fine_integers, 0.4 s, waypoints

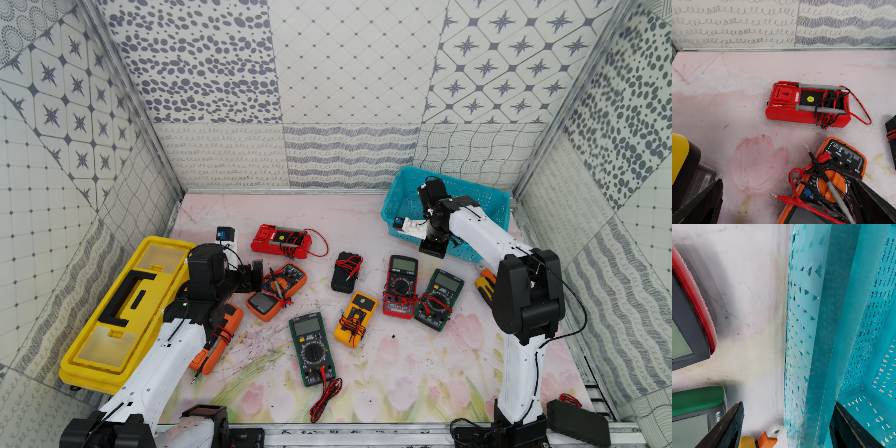R 479 -229 88, 35 -17 -92, 86 -34 39, 61. L 357 278 168, 82 -9 -56, -7 -100 5, 93. Camera -104 56 889, 63 -1 -78, -1 -100 1
47866,-22865,8824,23043,15615,2789,6089,35711,27797,16807,27120,-609,14268,9260

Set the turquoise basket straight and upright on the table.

48301,-23287,8582,23287,15398,3053,4245,35765,27744,16889,27130,-556,14189,9260
